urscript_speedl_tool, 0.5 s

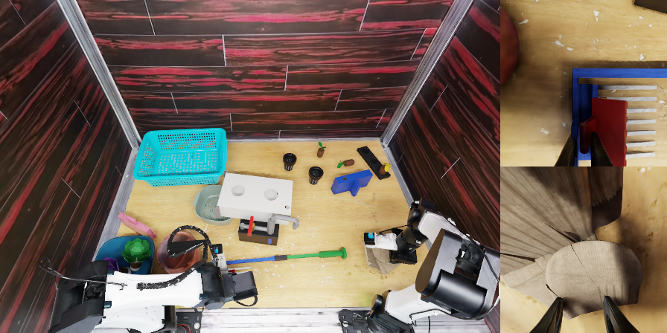R 464 863 316, 0 100 -1, 28 1 96, 37. L -95 840 225, -3 91 41, 100 -1 10, 17. Camera 882, -1 78 63, 100 1 0

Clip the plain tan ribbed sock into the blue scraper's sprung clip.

speedl(in_tool([0.066, -0.080, 0.004, -0.07, 0.04, 0.16]), a=5) # right
rq_move(154) # right
speedl(in_tool([0.000, -0.001, 0.000, 0.00, 0.00, 0.00]), a=5) # left
rq_move(255) # left
